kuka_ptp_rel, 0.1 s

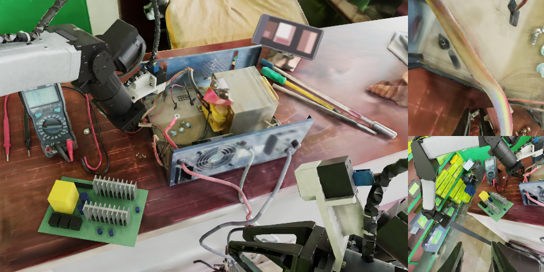R joints 120 64 48 -37 64 84, 6 -109 238, 64 68 -36, 47 -71 -53, 34. L joints -47 144 123 -51 8 11, 359 -25 17, 9 -31 -95, -87 -49 8, 13. Camera -81 3 573, 55 -25 -80, -26 -96 12

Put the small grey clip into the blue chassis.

R: GRIP(34.6)
L: PTP_REL {A1 0.05, A2 0.07, A3 0.26, A4 -0.11, A5 0.06, A6 0.03}
L: GRIP(9.4)
